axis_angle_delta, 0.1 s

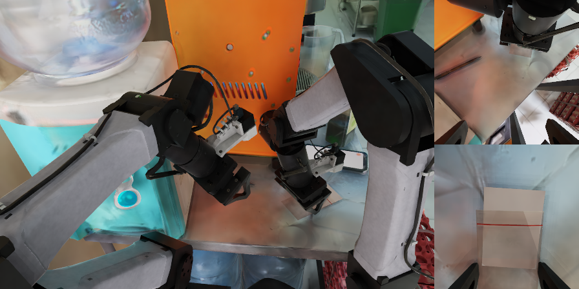R 265 -87 16, 15 -26 -95, -82 -57 2, 66. L 168 76 163, 40 -39 -83, -70 -72 0, 87. Camera -248 6 565, 78 16 -60, 14 -99 -8

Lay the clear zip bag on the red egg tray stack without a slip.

right position: 0.7 -0.9 2.3; rotation: -0.70 -0.71 0.08 3.0; gripper: 6.3
left position: 0.0 0.0 0.0; gripper: 8.7
